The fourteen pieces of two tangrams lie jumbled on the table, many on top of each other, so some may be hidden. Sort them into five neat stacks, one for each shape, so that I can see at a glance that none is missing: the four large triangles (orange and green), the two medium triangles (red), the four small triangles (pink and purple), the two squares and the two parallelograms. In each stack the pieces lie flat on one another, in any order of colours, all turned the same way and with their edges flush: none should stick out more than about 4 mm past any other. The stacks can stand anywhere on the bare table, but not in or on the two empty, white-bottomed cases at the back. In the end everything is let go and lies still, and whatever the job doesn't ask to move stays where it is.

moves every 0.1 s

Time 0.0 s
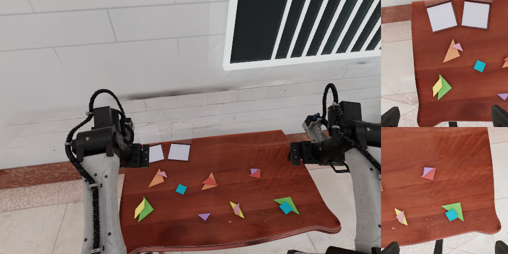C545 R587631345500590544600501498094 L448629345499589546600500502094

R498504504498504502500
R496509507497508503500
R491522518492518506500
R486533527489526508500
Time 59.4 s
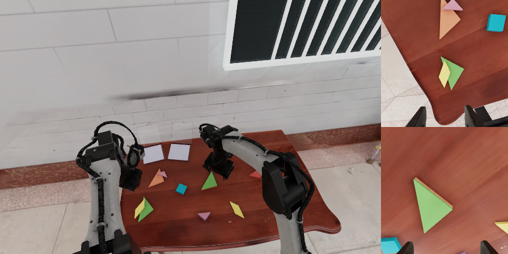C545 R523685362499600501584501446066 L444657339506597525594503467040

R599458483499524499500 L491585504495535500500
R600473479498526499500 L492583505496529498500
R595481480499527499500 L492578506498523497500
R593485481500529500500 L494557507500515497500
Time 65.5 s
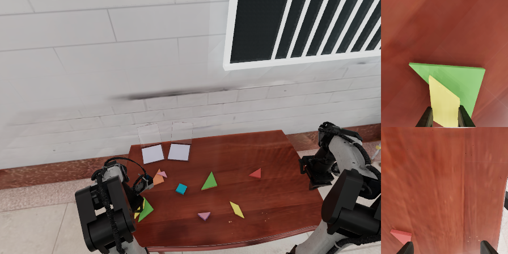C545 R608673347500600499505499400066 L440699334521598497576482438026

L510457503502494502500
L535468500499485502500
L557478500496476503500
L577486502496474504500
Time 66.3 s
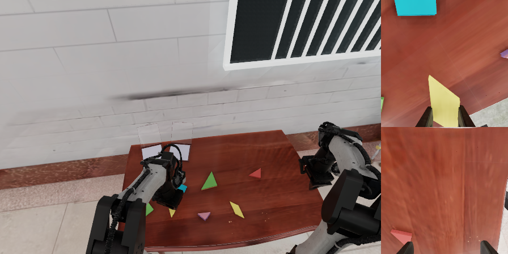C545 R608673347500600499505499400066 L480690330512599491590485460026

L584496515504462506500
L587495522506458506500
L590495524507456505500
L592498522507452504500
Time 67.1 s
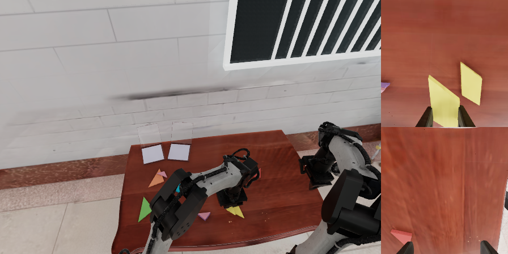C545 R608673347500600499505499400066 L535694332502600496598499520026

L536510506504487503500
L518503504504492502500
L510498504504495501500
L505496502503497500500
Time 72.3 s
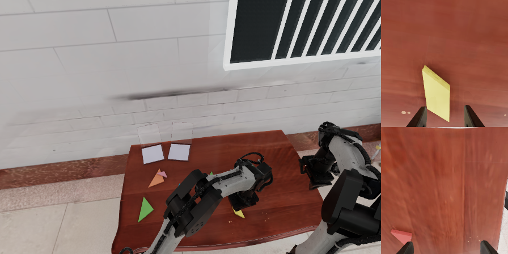C545 R608673347500600499505499400066 L544697333501600500596499529038

L462466511498491504500
L440471521497484505500
L419474535498476506500
L406481538498472508500
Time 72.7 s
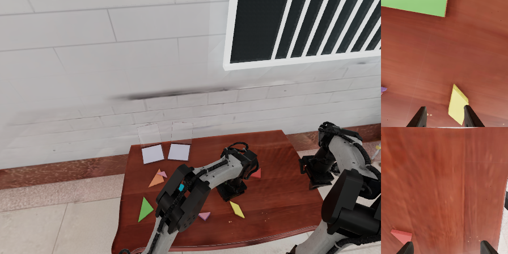C545 R608673347500600499505499400066 L529692343498600499590502545038

L404486536498471509500
L406487533498471510500
L408487532499470510500
L408486532499470510500
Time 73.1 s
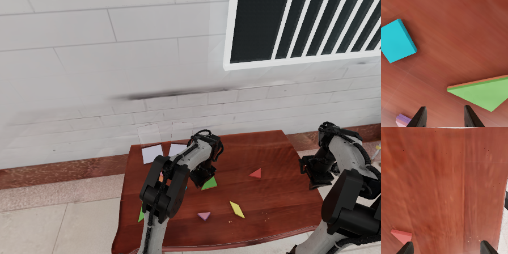C545 R608673347500600499505499400066 L501692358492600496571509570038

L409490533500470511500
L410494536500471511500
L417508531498474511500
L423517525497477510500
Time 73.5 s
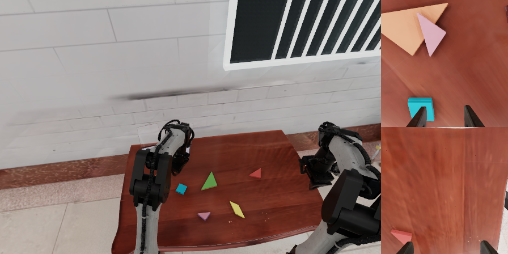C545 R608673347500600499505499400066 L475693373486599496545510588038

L443516514497483509500
L459511509498488507500
L477502504499493505500
L487497503500496503500
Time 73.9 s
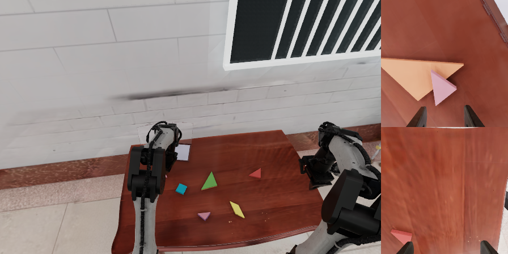C545 R608673347500600499505499400066 L464698376482598492535514593038

L491495501500497502500
L493496500500498502500
L493496499500498502500
L493496499500498502500
L493496499
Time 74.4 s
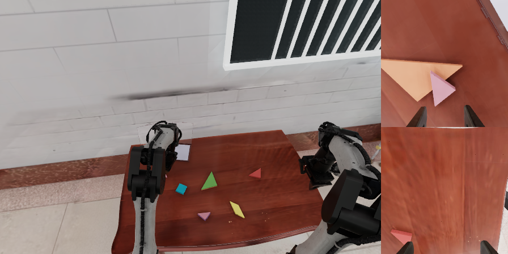C545 R608673347500600499505499400066 L464697377481598492534514593038

L494496499
L495497499
L497498498
L499498497
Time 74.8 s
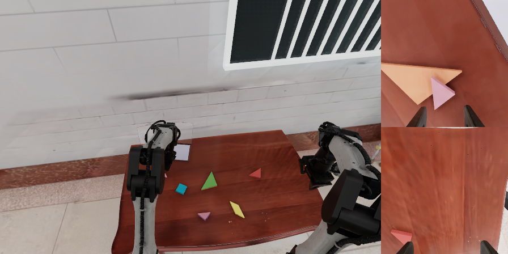C545 R608673347500600499505499400066 L462697377480598493533514594038

L500499497
L501499497
L501499498
hold
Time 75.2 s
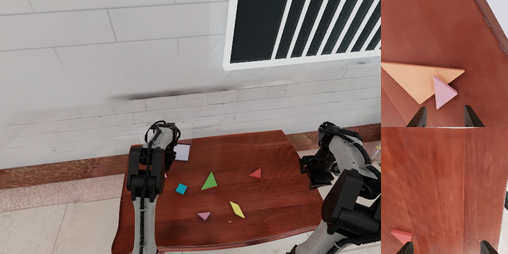C545 R608673347500600499505499400066 L462697377480598492533515593038

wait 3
L500500500500500501500
hold
L498502500499499502500
L497504500498498504500
L497506500498498504500
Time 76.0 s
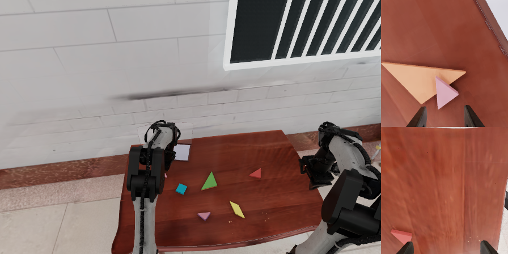C545 R608673347500600499505499400066 L462696377478597492531515594038

L498510500497499504500
L498515498497499502500
L499517498497500501500
L500516499
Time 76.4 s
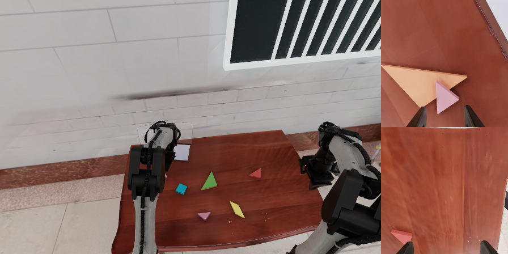C545 R608673347500600499505499400066 L461697377477597490530517594038

L501517499
L501518499
L500518499
L500517499
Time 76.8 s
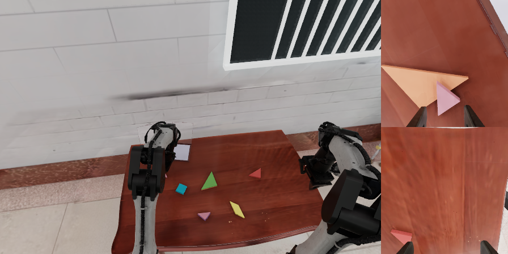C545 R608673347500600499505499400066 L461698376476597489530517594038

L501517500
L501516501
L501516501
L501515501
L501515502
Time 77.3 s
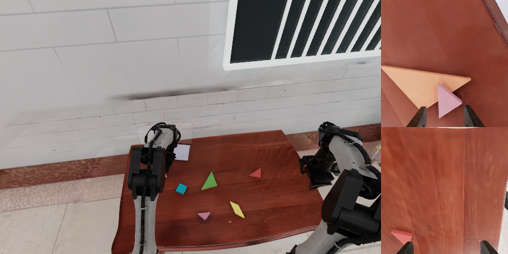C545 R608673347500600499505499400066 L461699376476597489530518594038

L500513502
L500508503
L500502502
hold
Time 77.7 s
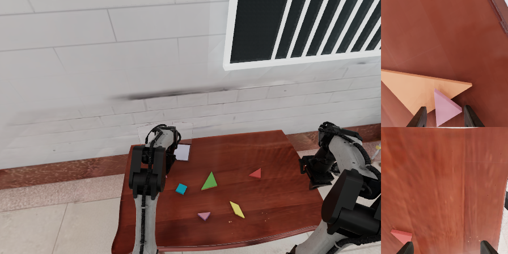C545 R608673347500600499505499400066 L461702376476596488530519594038

hold
L500500502
L500499502
L500499502
L500499502
L500499502
L500499502
L500499502
L500499502
L500499502
L500499502
L500499502
L500499502
L500497502
L500496502
L500496502
L500497502
L500496502
L500497502
L500497502
L500497502
L500497502
L500497501
L500497501
L501497501
L501497501
L501497501
L500497501
L500497501
L500497501
L500498501
L500498500
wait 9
L501500500
L501502500
L500502500
L500501500
hold
hold
hold
hold
hold
hold
hold
L500501500500500500482
L500501500500500500482
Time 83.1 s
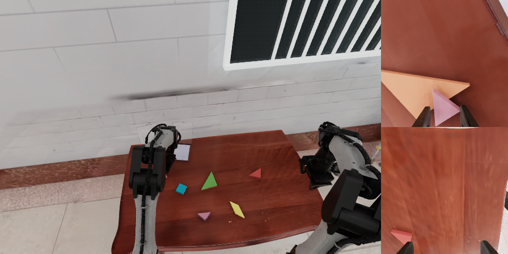C545 R608673347500600499505499400066 L461702376476596489530518594028

L500501500500500500490
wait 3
L500485500500500500506
L500469500
L502462497499504500500
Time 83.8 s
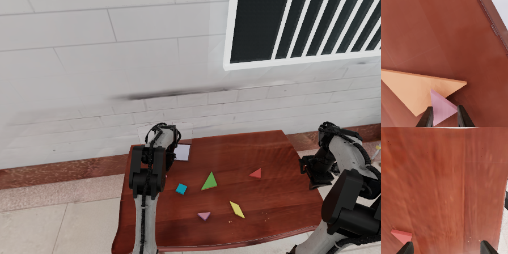C545 R608673347500600499505499400066 L461701377476596489530518594025

L504459493497508499500
L514469478492527496500
L524480468487544493500
L535490457485557491500
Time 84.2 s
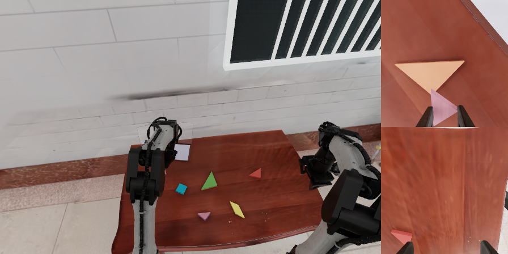C545 R608673347500600499505499400066 L464690373476597493552519584025

L541496455485562489500
L544500458487565487500
L545500465489566486500
L546501468491567485500
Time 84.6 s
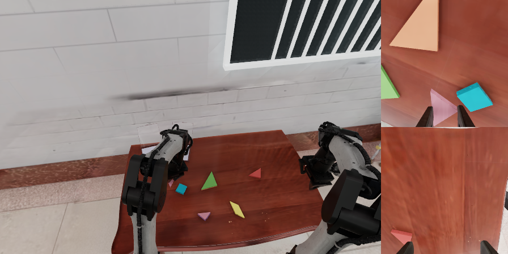C545 R608673347500600499505499400066 L474689358480598491591522534025

L546501468492568485500
L546501467493570485500
L546501467494571486500
L547501467495572486500
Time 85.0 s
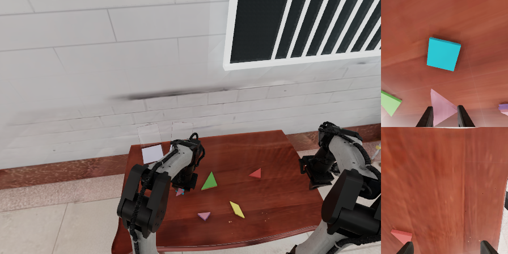C545 R608673347500600499505499400066 L486689346484599495594513467025

L547502466495572487500
L547503465496573487500
L547505465496574488500
L544508467498564489500
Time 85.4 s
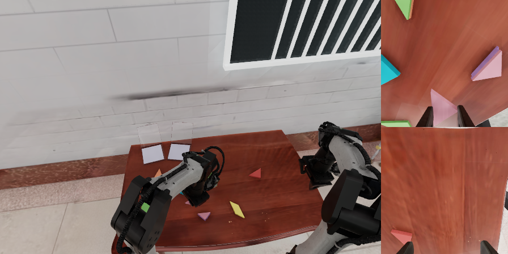C545 R608673347500600499505499400066 L497689334490600499550504414025

L541511470499554489500
L533511478499536491500
L527509486499523492500
L520505494499513493500
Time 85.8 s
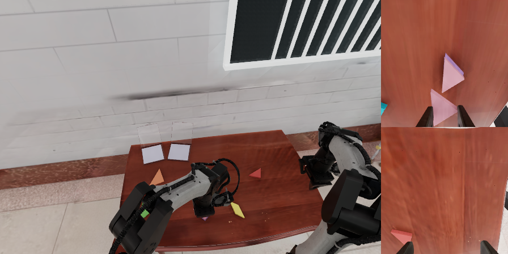C545 R608673347500600499505499400066 L504692327494600502516503401025

L514504495499507494500
L511503495498505495500
L510502495497503495500
L510501495497503495500
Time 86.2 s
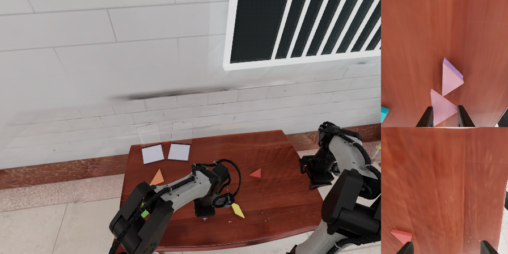C545 R608673347500600499505499400066 L505693327496600502513503401025

L510501495497503495500
L508501496498502496500
L506501497499502497500
L503501498
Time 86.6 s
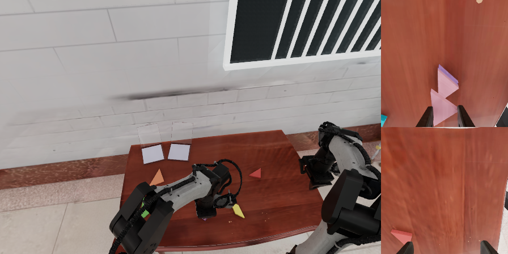C545 R608673347500600499505499400066 L507693327499600501511501401025

hold
hold
hold
hold
L500504499
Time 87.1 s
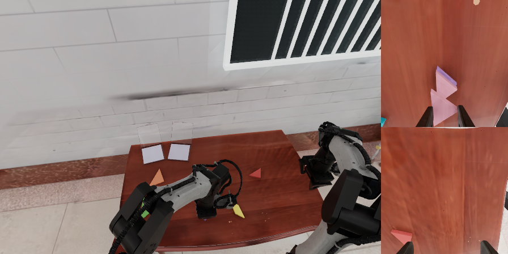C545 R608673347500600499505499400066 L508693326500600500510500401025

L502508499
L502511498
L503512500
L501513501
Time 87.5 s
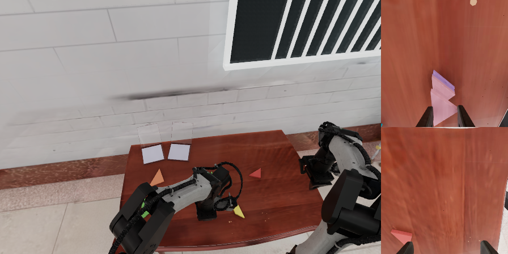C545 R608673347500600499505499400066 L508695325501600501509501400025

L501513501
L500512501
L500511501499498502500
L500510501498498502500
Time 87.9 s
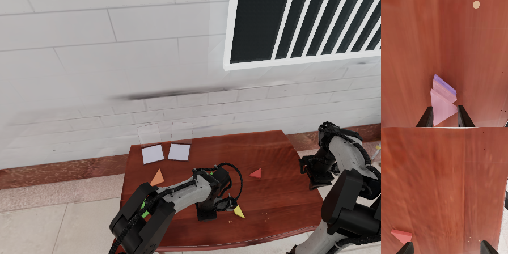C545 R608673347500600499505499400066 L509696326502600502509502400025

L499509500498498502500
L498509499498498503500
L498509499498498503500
L498509499498498503500
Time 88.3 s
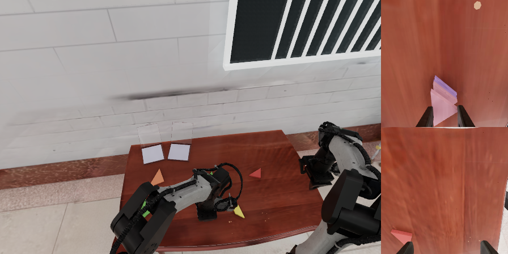C545 R608673347500600499505499400066 L509697326501600502509501400025

L498507499498498502500
L499504500
hold
hold
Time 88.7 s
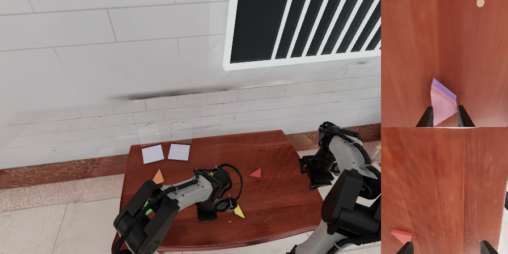C545 R608673347500600499505499400066 L508698326500600500511500401025

hold
hold
hold
L499500500500500500514
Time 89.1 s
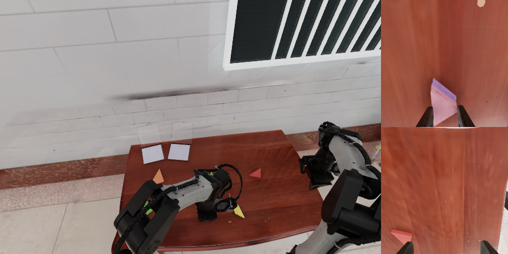C545 R608673347500600499505499400066 L508699326500600500511500401027

L499500500500500500514
L499500500500500500509
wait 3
L499486500
L500471501
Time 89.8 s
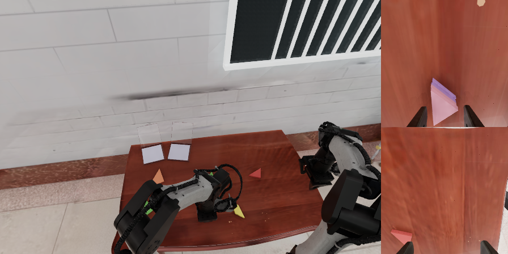C545 R608673347500600499505499400066 L508698325500600500511500401038

L494465501500497500500
L489461502500493500500
L463468501500476500533
L439476503499460501533
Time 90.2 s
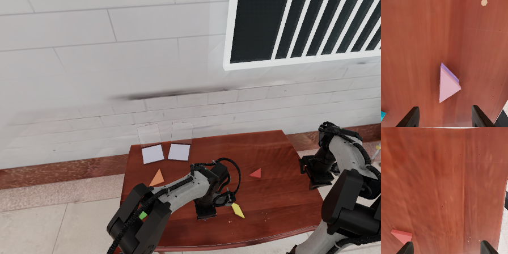C545 R608673347500600499505499400066 L504691328501600502522502403062

L418484504498445501517
L408491500497438501500
L407498499496433501500
L409501500497431500500
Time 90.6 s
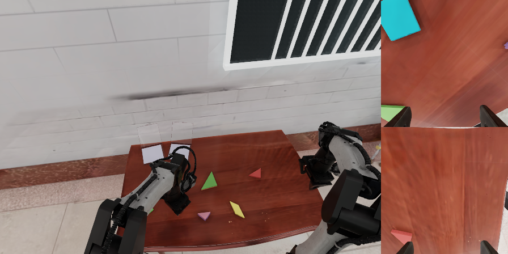C545 R608673347500600499505499400066 L475690333500600501578501438070

L418511500498439500500
L427519501499447500500
L450520503500464500500
L465519507501477501500
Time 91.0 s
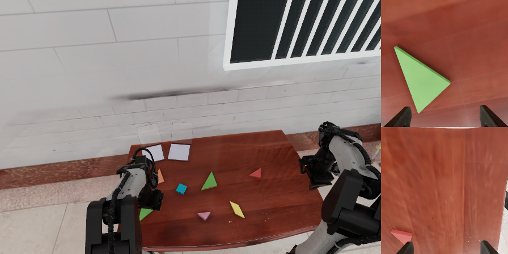C545 R608673347500600499505499400066 L452696332500600497599499488070

L483510508503489501500
L491503507503495501500
L495500504503497501500
L496499503
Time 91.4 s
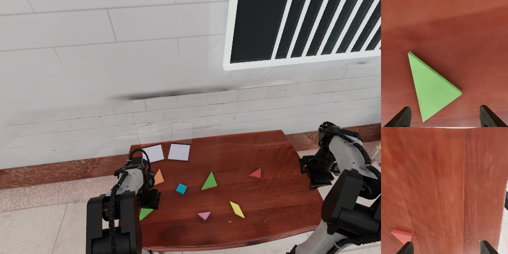C545 R608673347500600499505499400066 L450698334500600499600500493070

L496499502
L496499501
L497499501
L498499501
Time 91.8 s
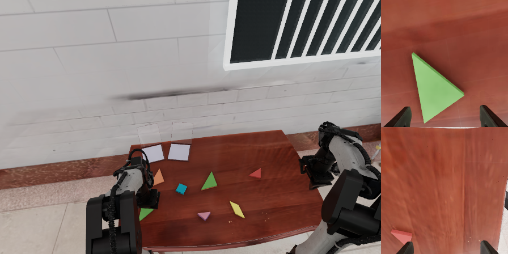C545 R608673347500600499505499400066 L449698334500600500600500494070

hold
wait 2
L498503500
L497507499
L497511499
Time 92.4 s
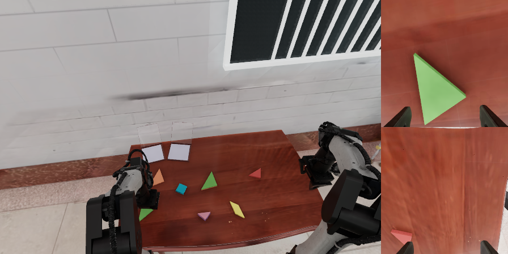C545 R608673347500600499505499400066 L449699334500600500600500495070

L497513499
L498512501
L499512501
L499510501
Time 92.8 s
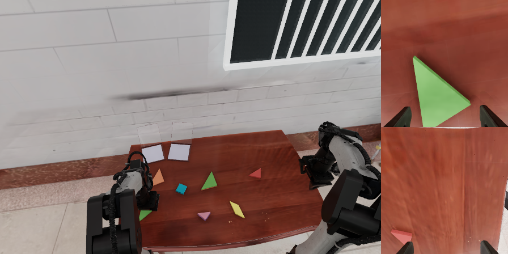C545 R608673347500600499505499400066 L448701334500600501600500496070

L500508501
L500506500
L500505500
L500504499
